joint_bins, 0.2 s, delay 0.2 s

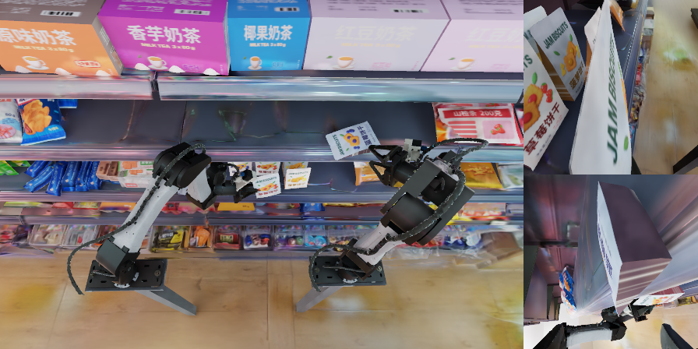R joints -48 91 49 -39 -72 3, 298 -400 369, 74 60 -31, -16 -29 -94, 70. L joints -35 161 66 67 41 22, 341 -58 93, 18 -92 -35, -98 -18 -5, 24. Camera -181 -45 1111, 49 -3 -87, -2 -100 2

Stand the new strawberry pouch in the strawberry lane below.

128 128 128 128 128 128 192 130 136 144 120 129 131 38
